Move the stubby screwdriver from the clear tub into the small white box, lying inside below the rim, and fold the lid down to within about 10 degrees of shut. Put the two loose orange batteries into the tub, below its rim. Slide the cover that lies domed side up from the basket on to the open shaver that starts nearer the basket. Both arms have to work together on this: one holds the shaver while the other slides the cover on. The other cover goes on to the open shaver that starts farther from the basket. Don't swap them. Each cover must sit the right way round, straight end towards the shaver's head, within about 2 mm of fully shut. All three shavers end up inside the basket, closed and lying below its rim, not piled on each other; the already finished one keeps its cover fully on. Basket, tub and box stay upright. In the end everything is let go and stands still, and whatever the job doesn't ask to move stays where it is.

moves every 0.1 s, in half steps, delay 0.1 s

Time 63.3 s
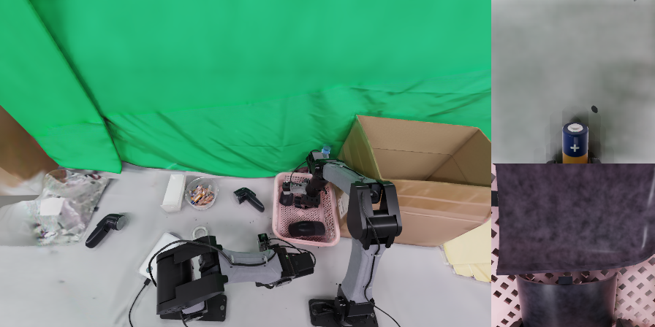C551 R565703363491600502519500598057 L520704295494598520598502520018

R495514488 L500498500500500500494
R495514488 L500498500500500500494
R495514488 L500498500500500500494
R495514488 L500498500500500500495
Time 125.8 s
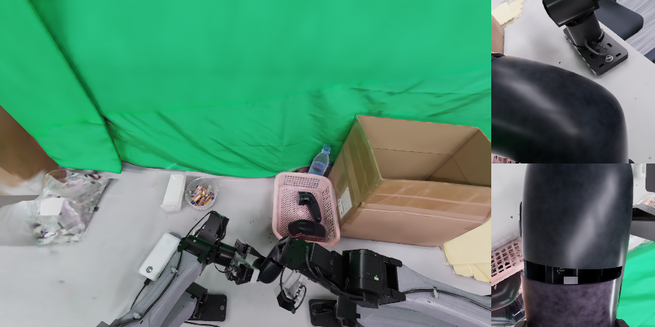C551 R530655300466578552419448526053 L516673291590540481464541417058

R480524463478488503500 L509470515507500488490
R480524465474486506500 L509470515507500488490
R480524465472484506500 L511470515507502488490
R480524465472482506500 L511470515507502488490
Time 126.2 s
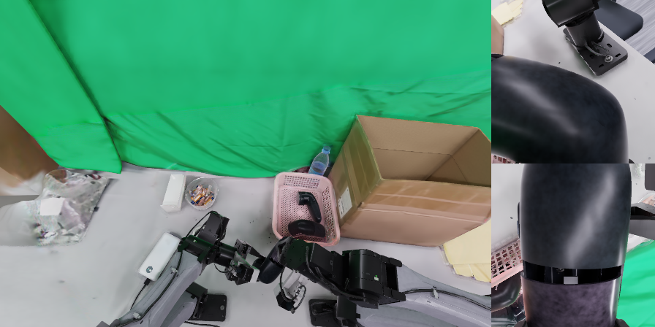C551 R530655300466579551420447528053 L516673291589540481463541417058

R480522465474480506500 L511468513507502488490
R484510475486486503500 L509480509505500490490
R491498487498494502500 L504490508504500494490
R491500487498494502500 L504492508504500494490
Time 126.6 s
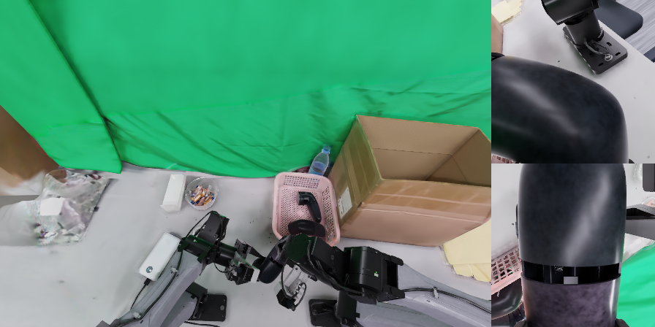C551 R530655300465580549420447529053 L516673291589541481464541416058

R491500487498494502500 L504490508504500494490
R491502487496494502500 L504492506504500494490
R491502487496494502500 L504490506504502494490
R489502487496494502500 L504490506504500494490
R489502487496494502500 L504490506504500494490
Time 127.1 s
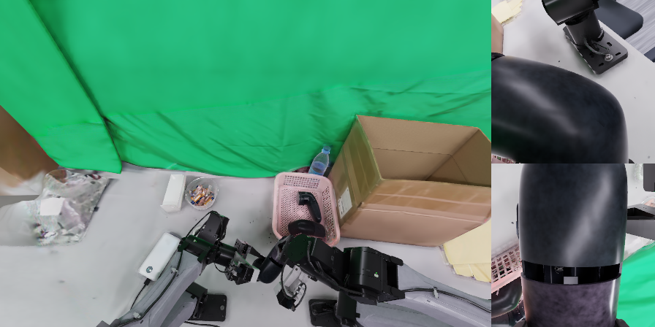C551 R530655300465580549420447528053 L516673291589541481464541416058

R491504487496494502500 L504492506504502496490
R491502487494494502500 L504492506
R491504487494496502500 L504492506
R491504487494496502500 L504492506
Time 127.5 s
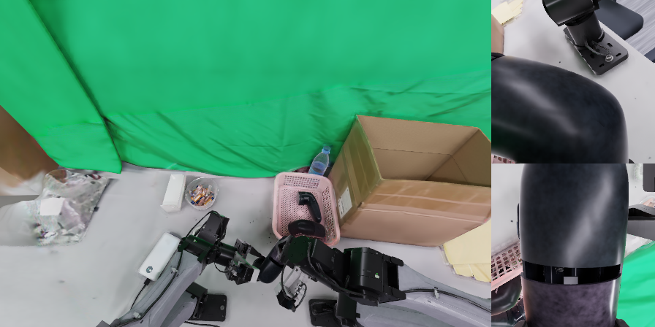C551 R530655300465579550420447527053 L516673291590540480464541416058

R491504489494496502500 L502492506
R491504489492496504500 L502494506
R491504489492496504500 L502494506
R491504489492496504500 L502494506
R491504489492496504500 L502494506
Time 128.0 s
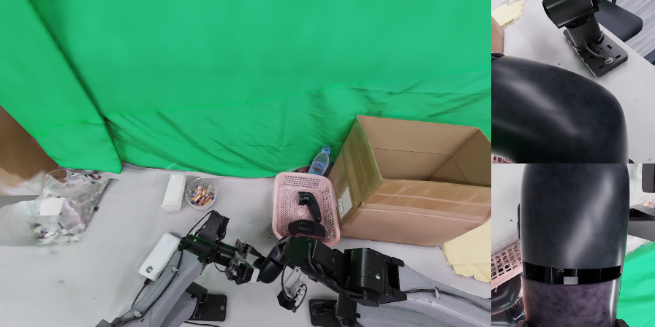C551 R530654300465579550420447527053 L516673291590539480463541417058

R491504489492496502500 L502496506
R491506489492496502500 L502496506
R491506489492496502500 L502496504
R491506489492496502500 L502496504
R491506489492496502500 L502496504
R491506489492496502500 L502496504
R491506489492496502500 L502496504
R491506489492496502500 L500496504
R491506489492496502500 L500496504
R491506489492496502500 L502496504
R489508481496500500500 L502494504
R486510475502504500500 L502492504504500496490
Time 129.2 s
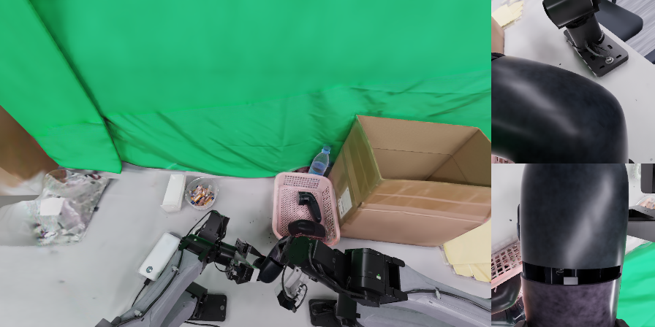C551 R529654299464578551420446526053 L517672291590539480463543417058

R484516465498502498500 L504488508504498494490
R486524467492504497500 L502488508
R484532465484496495500 L502484506500498494490
R482538461480492495500 L504480506500498492490
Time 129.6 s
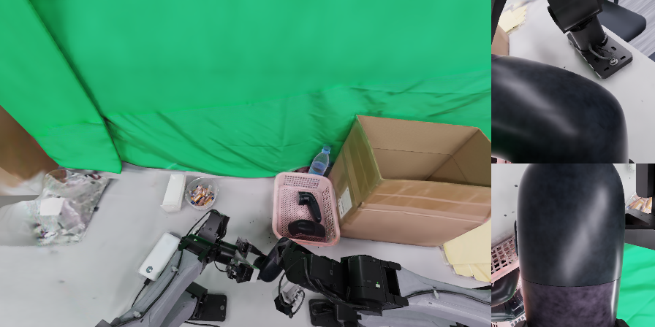C551 R529653298467575557421445526053 L517671292590538480463545419058

R482538463474488498500 L504480506500498494490
R482538463470484498500 L504480506500498494490
R482538465468482500500 L504480506500498494490
R482538465466480500500 L504480506500498492490
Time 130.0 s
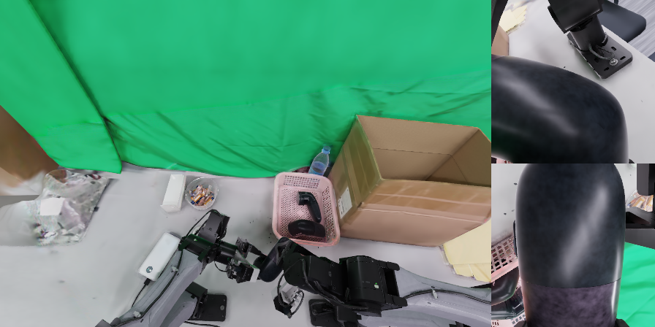C551 R529653298467575557421445527053 L517671292590538481464544418058

R482538463464478500500 L504480506502500492490
R482538461464478502500 L504480506503500492490
R482538461464478502500 L504480506505502492490
R484536461466478502500 L504478506505502490490
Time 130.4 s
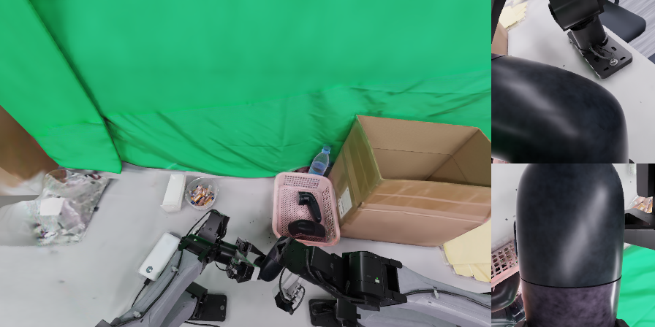C551 R529654299464578551421445528053 L517671292590539481464542416058

R490524471480488499500 L500492502504502496490
R495512482496498498500 L498506498502500500490
R495512482 L498504498
R495512484494498498500 L498504498
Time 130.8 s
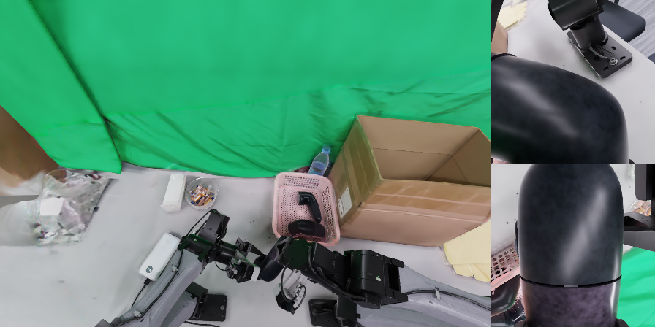C551 R529654299464577552421445527053 L517671292590539481464543417058

R495514484490498499500 L498504496
R495514484490496499500 L498506496
R495514484490496499500 L498506496
R495514484490496499500 L498506496
R495514484490496499500 L498506496
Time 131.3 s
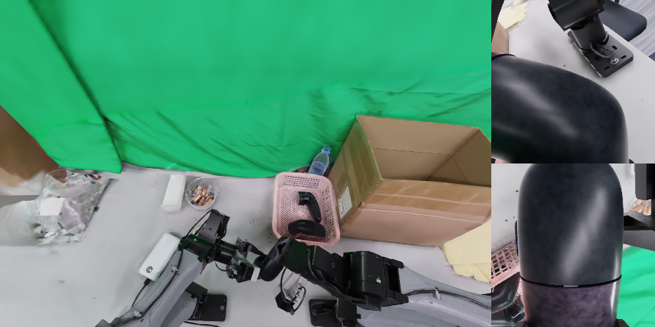C551 R529654299464577553421445527053 L517671292590539481464544418058

R495514484490496499500 L498506496
R495514484490496499500 L498506496
R495514484490496499500 L498506496
R495514484490496499500 L498506498
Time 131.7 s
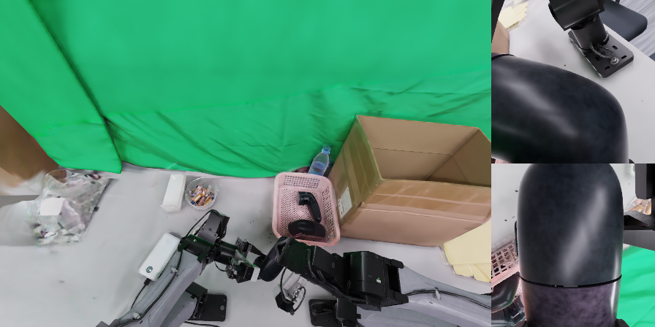C551 R529654299464577553421445527053 L517671292590539481464544417058

R495514484490496499500 L498506498
R495514484490496499500 L498506498
R497512488492498498515 L498504498
R498510492492500500515 L498504498
